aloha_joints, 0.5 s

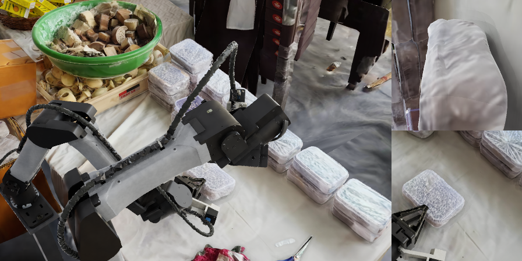R joints -15 86 100 -75 -36 -46, 341 -220 318, 53 46 -71, 65 -76 0, 93. L joints -58 124 65 18 -57 55, 369 -94 48, 93 9 -36, -36 -2 -93, 39. Camera -118 -596 917, 50 53 -68, 73 -68 0
[-1.013, 2.166, 1.136, 0.315, -0.986, 0.957, 0.42, -0.263, 1.501, 1.748, -1.309, -0.629, -0.804, 1.00]

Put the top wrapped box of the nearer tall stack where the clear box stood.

[-1.015, 2.168, 1.135, 0.303, -0.992, 0.954, 0.38, -0.263, 1.501, 1.748, -1.309, -0.629, -0.804, 1.00]
